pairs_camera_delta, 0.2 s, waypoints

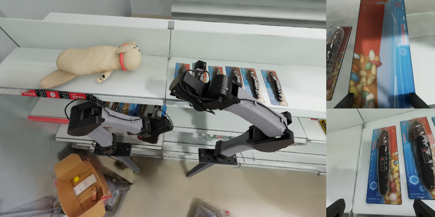R 94 -88 597, -11 -37 92, 95 22 20, 91. L -29 43 853, 15 -39 91, 98 20 -8, 62. Camera 842, 1 -51 -86

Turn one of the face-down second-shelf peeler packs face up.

R: position x=-2 y=+2 z=-6 rotation rx=-6.9 ry=-8.7 rz=+3.9 grip=+1 | L: position x=+26 y=+33 z=-12 rotation rx=-6.6 ry=+7.5 rz=+12.3 grip=-41
